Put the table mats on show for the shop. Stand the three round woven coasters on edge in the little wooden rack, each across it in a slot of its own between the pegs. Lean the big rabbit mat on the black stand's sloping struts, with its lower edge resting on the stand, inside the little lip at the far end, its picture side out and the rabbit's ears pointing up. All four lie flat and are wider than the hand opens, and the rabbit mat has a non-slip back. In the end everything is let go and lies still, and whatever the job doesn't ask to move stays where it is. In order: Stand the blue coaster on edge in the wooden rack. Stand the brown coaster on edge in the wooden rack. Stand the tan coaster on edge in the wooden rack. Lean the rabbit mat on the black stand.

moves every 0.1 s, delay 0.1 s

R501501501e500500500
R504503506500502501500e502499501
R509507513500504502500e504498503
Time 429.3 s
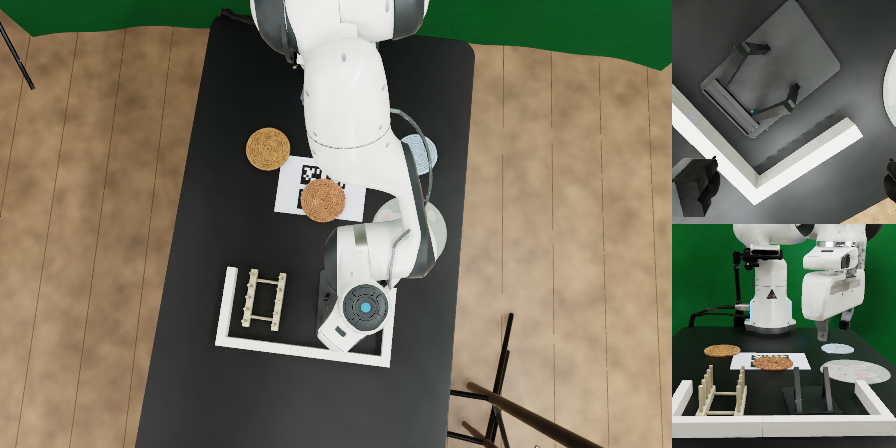C580 R510774255501600504569496572080e499652347

R516511522500506503500e507496505
R522515530500508504500e510495508
R526517539499510505500e512493511
R528517547499511506500e513490514
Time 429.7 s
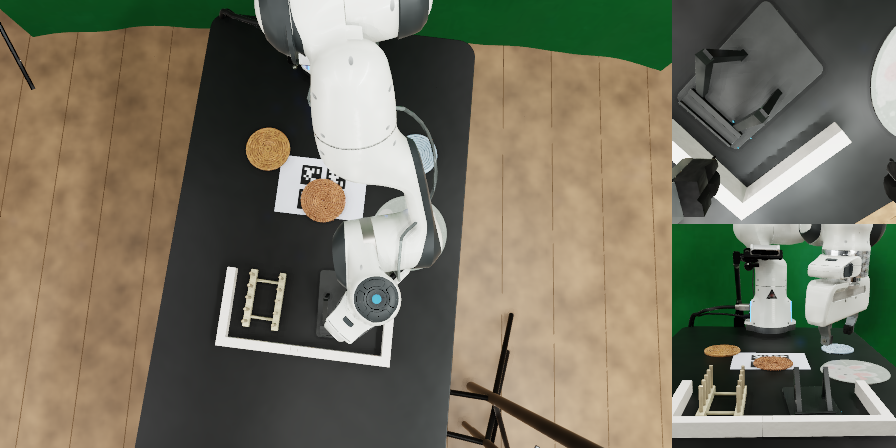C580 R514779260499600506574496568080e501652347

R528516555498512506500e514488518
R527514563497513506500e514486522
R526512569497514505500e514484526
R524510575497514505500e513483529
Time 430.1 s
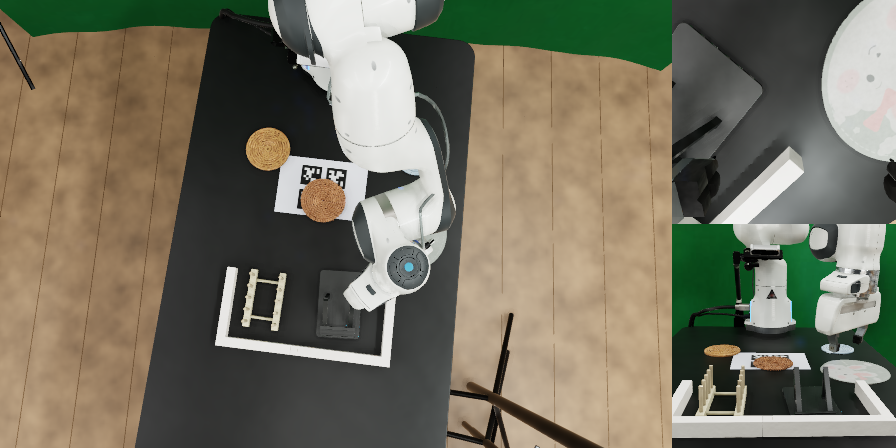C580 R525787275495600506582500558080e505651348

R522508578497514504500e512482530
R520506580497514503500e511482531
R518504581497514501500e509483531
R514502581497514501500e507483531
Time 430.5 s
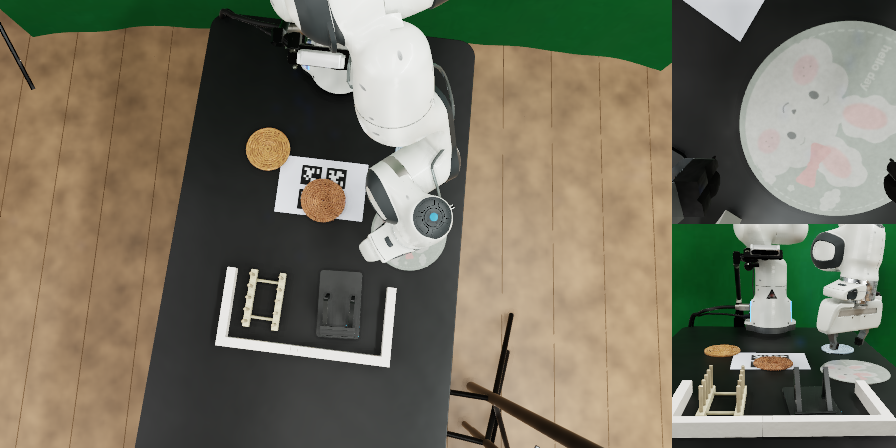C580 R533794297492599507589504545080e509649353

R511500579497513500500e505484531
R507498575498513499500e504485530
R504496569498511499500e502486528
R501494561499510499500e500487527
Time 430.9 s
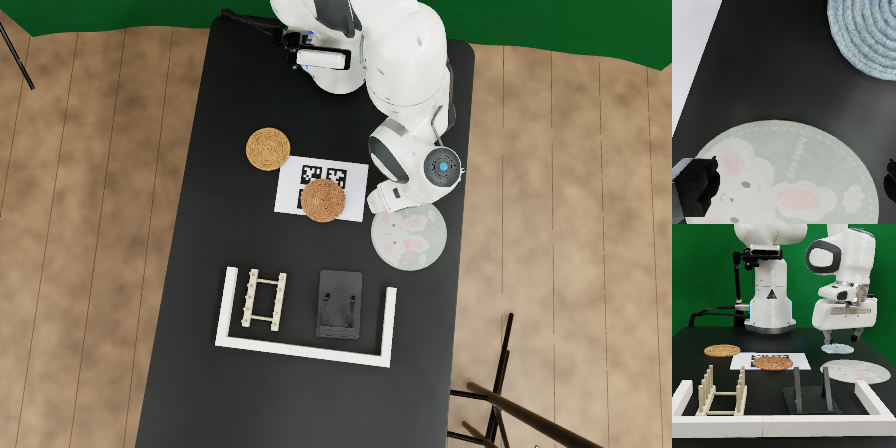C580 R539797320493599508594504533080e513646357

R500492551499509499500e498488525
R499491539499507499500e497489522
R498491526498505499500e496490519
R498490515497503499500e496492517
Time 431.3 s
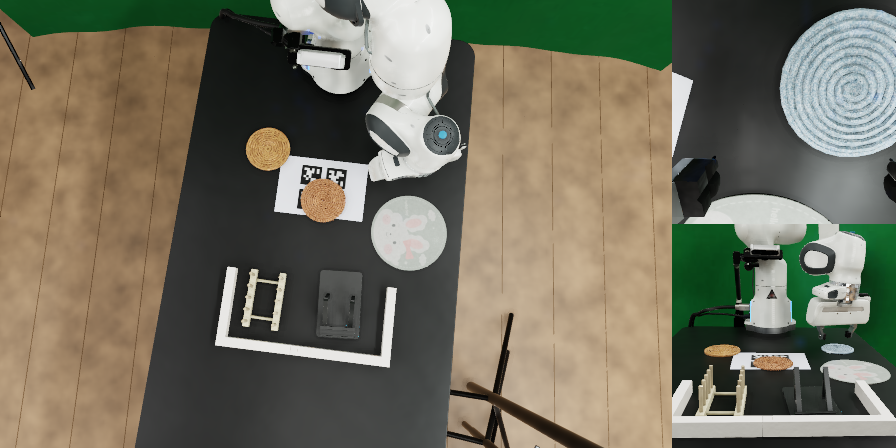C580 R540798335494599510597503525080e514645361

R498491507497502499500
R498491503
R498491502
R498491503
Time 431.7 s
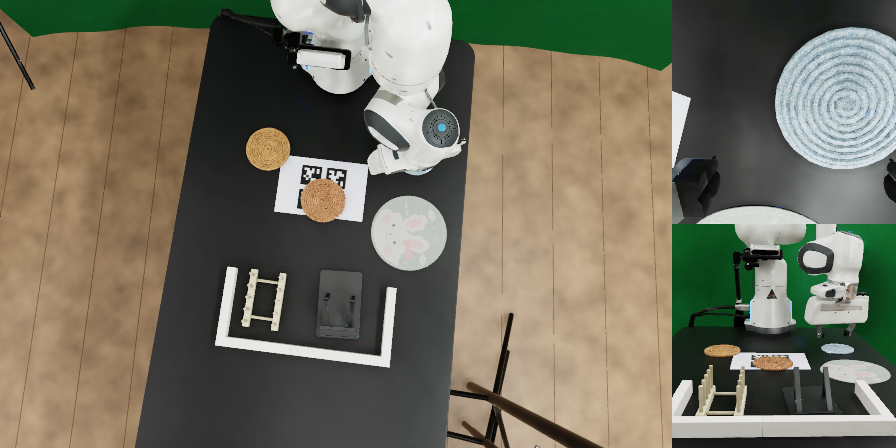C580 R540798337494599510597503523080e514644362

R498491503
R498492503
R499493502
R499496502
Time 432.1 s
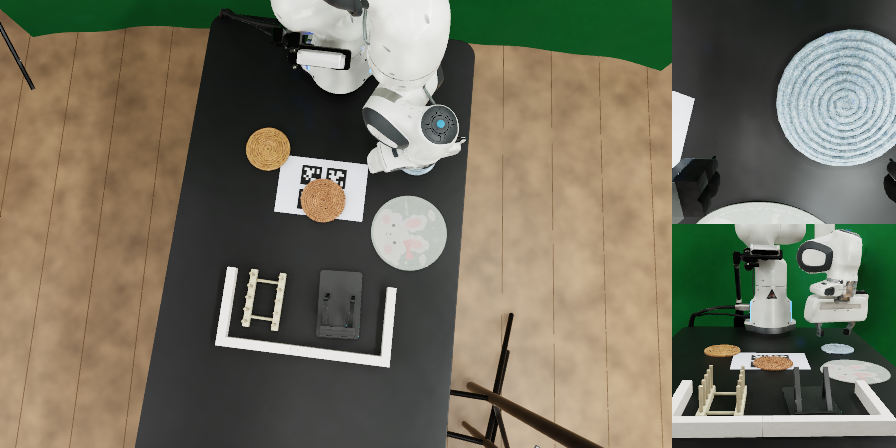C580 R539796338495600508597503523080e513643363

hold
hold
R500502499
R501503499
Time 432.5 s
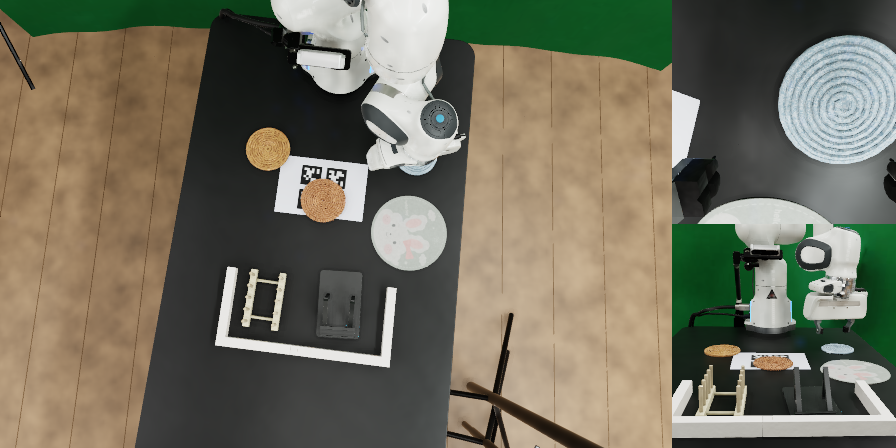C580 R539795338495600507597503523080e512642365

R501503498
R501503498
R501503499
R501503499
R501503499
R501503499
R499510503502500498460
R497517508504500495460
R495524511505500493470
R493527512506500492489
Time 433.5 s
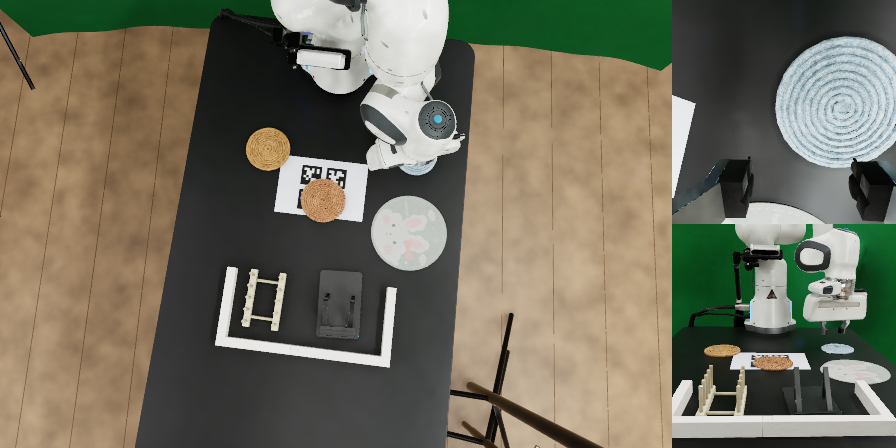C580 R539797339497600508597501522042e513644363

R492526511506499493500
R492522509505499494500
R494515505503499496500
R496512501502499497500
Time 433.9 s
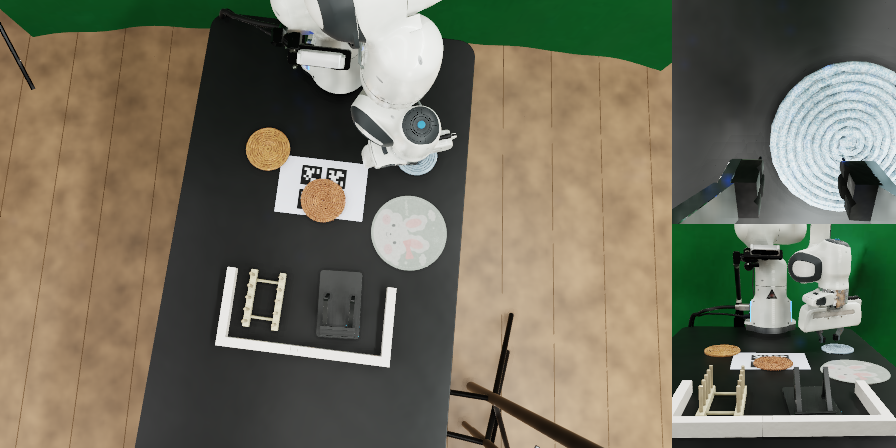C580 R538803343503599513598494521036e514649353

R497510499
R498510498
R498508498
R499508498
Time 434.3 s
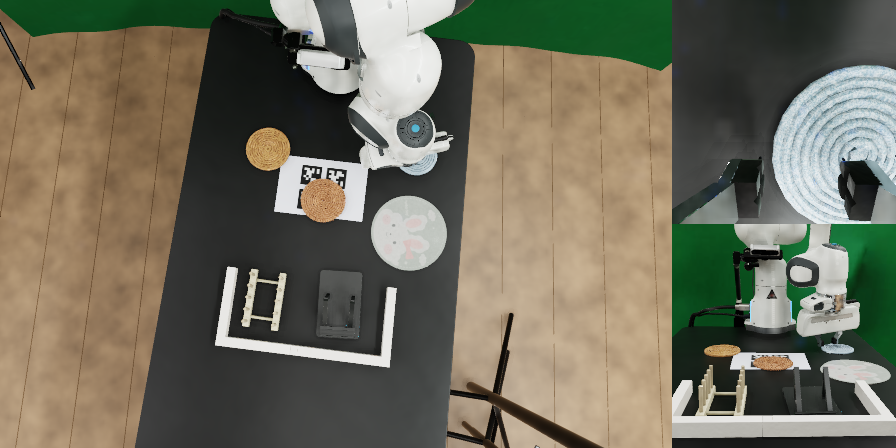C580 R537806343505599515598492520036e515652349

R500508499
R500507499
R500507499
R500505499
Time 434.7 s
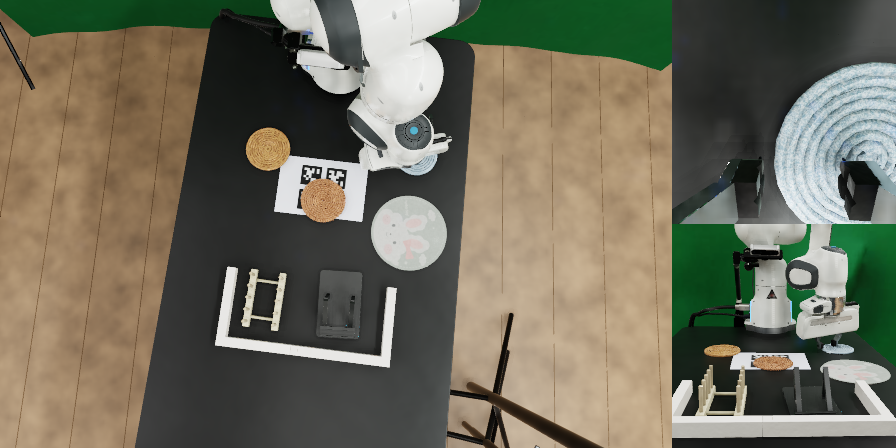C580 R537808343505599515598492520036e517654348

R500504499
R500503499
hold
hold
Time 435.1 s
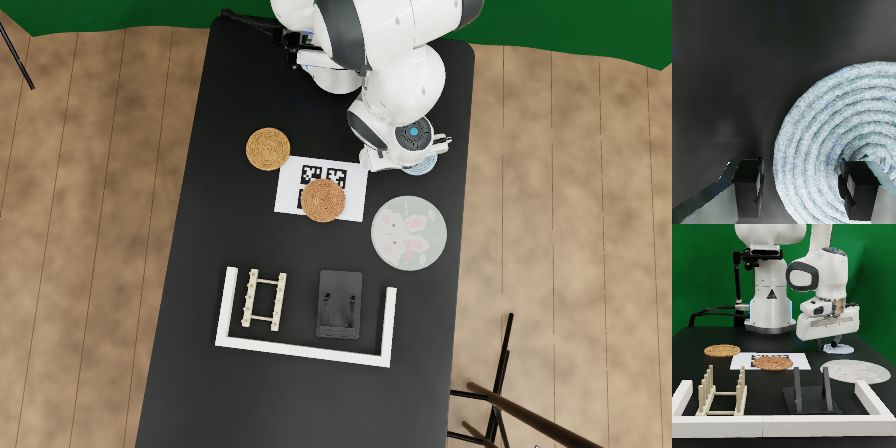C580 R537809343505599515598492521036e517654347

hold
hold
hold
hold
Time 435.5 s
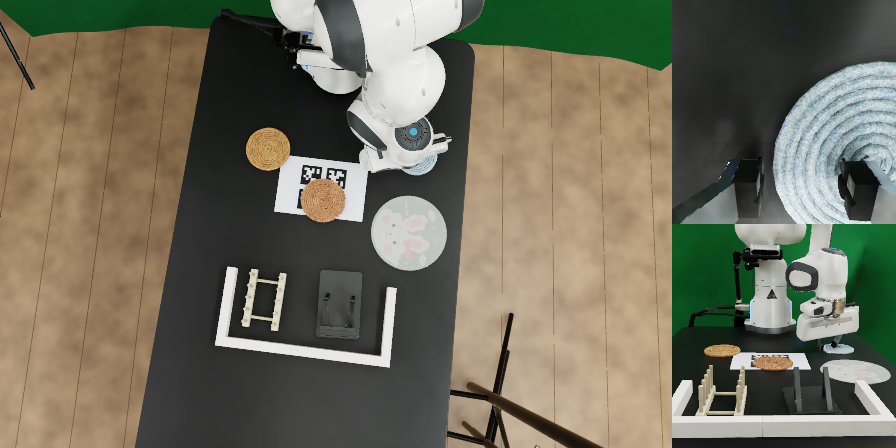C580 R537809343505599515597491522036e518655346

hold
hold
hold
hold
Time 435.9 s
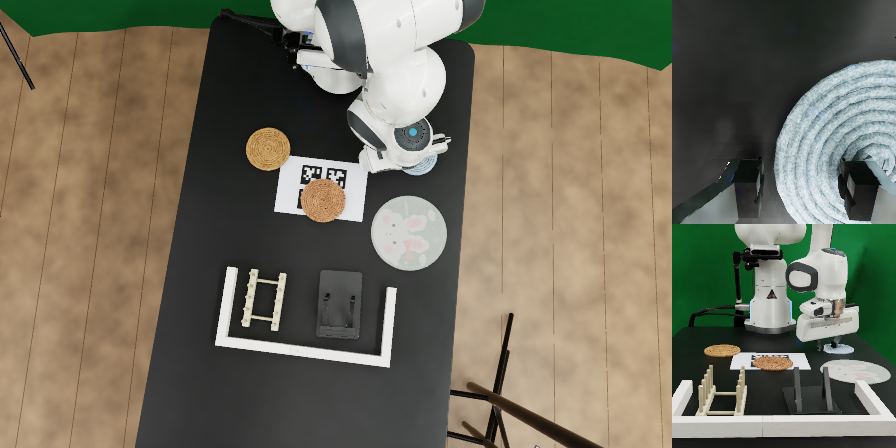C580 R537809343505599515597491522036e518655346

hold
R500500501
R500501501
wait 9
R501501501
R503500502
R508499503
R512499504
